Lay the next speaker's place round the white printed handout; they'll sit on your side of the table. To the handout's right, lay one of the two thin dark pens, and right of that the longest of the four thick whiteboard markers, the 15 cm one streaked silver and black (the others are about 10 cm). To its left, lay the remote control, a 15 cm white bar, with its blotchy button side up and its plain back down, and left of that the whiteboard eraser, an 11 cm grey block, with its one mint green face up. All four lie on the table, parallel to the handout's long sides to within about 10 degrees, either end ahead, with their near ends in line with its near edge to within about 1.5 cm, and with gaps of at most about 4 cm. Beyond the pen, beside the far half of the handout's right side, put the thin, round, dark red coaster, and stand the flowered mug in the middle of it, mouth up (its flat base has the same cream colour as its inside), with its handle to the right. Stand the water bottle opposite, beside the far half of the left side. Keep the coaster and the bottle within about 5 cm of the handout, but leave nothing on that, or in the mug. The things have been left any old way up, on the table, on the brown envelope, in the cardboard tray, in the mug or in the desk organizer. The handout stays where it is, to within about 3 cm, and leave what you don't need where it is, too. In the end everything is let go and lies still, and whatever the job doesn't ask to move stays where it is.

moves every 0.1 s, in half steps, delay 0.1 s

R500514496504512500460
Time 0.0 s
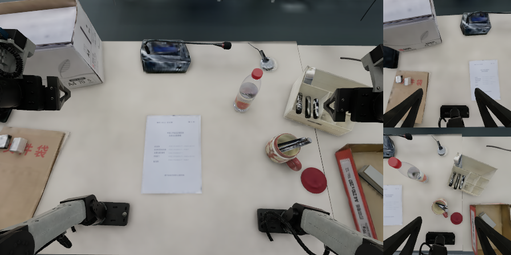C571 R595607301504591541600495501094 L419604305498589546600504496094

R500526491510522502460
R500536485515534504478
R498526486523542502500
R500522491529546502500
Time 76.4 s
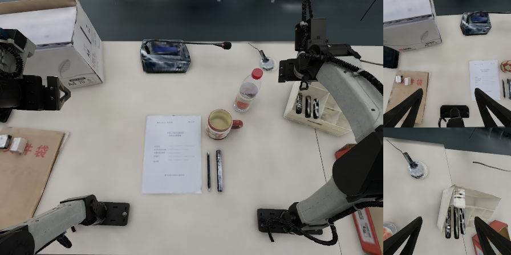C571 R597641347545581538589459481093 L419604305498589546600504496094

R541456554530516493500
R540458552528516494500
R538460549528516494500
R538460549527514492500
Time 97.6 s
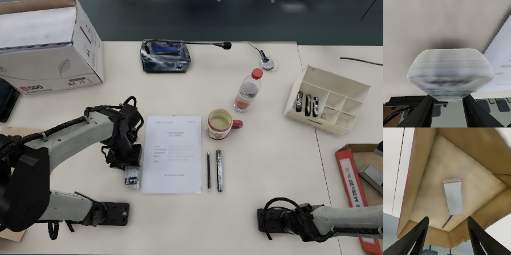C571 R658660263509599491582498557068 L451676271502591459600498501047

R545492488487480486500 L477512473490506511490
R547492487488482488500 L477512473490506511490
R544494486488484488500 L477510473490506511490
R542494485488486488500 L477510473490506511490
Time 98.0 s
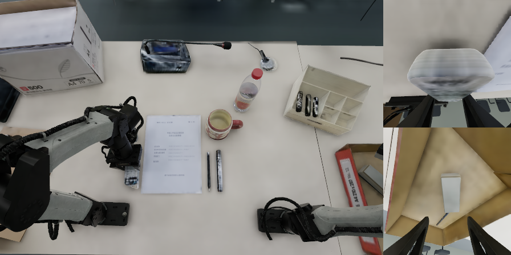C571 R661661262511599489576498565068 L451676271502591459600498501047

R540492486488486488500 L477510473490506511490
R541492488488486488500 L477510473490506511490
R537490489490490489500 L477510473490506511490
R531488490491494491500 L477510475490506511490
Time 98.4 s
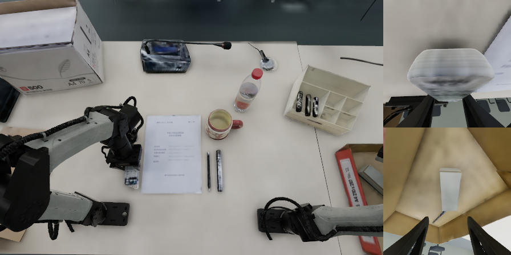C571 R664661262513598487572499569068 L451676271502591459600498501047

R527488492493498490500 L477510475490506511490
R525488493493498490500 L477510475490506511490
R523488492494500492500 L477510475490506511490
R521488493494500492500 L477510475490506511490
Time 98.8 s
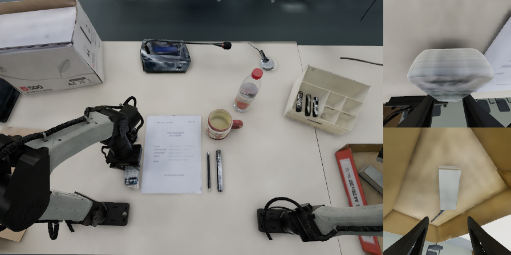C571 R665661261514598487571499571068 L451676271502591459600498501047

R519490493495500494500 L477510475490506511490
R511494495496500495500 L477510475490506511490
R505498497 L477510475490506511490
L477510475490506511490
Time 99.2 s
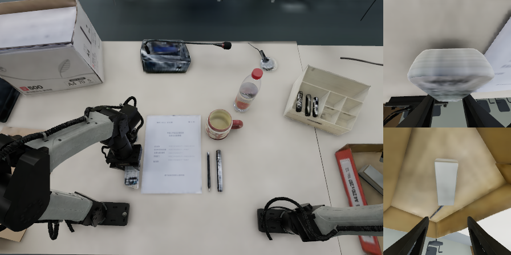C571 R667660261517597484571499571068 L451676271502591459600498501047

L477510475490506511490
L477510475490506511490
L477510475490506511490
L484498481496506511490
L490488487501506511490
L485488483501506511490
L481488478501506511490
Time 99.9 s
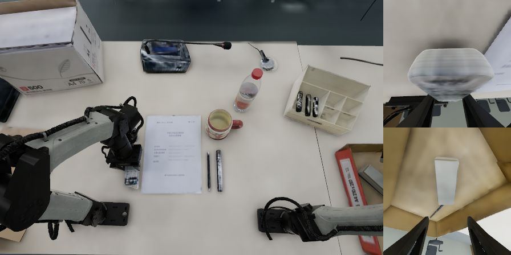C571 R667660260517597484571499571068 L451676271502591459600498500047

L477488475498504510490
L477490475498504510490
L480494476495502509490
L483496477495502509490
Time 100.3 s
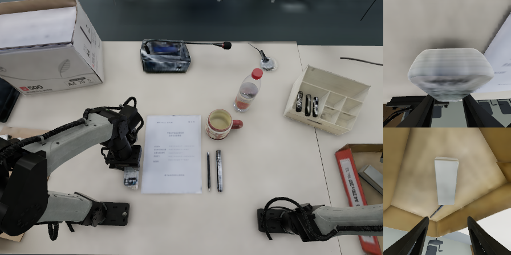C571 R668660260518597484571499571068 L451676271501592461600499499047

L483500477495502509490
L483502477495504509490
L483504477495502509490
L483502477495502509490
L484502479495502509490
L484502479495502509490
L484502479495502509490
L484502479495502509490
L484502481495502509490
L484502481495502509490
L485502483495502509490
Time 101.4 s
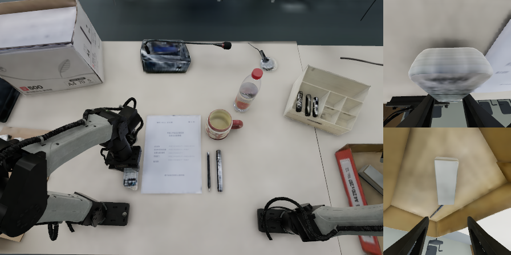C571 R668660260518597484571499571068 L450676270501592460600499499047

L485502483495502509490
L485502483495502509490
L485500483497502508490
L485500483497502508490
L485500483497502508490
L486500484497502508490
L486500484495502509490
L486500484495502509490
L487500486497502508490
L487500486497502508490
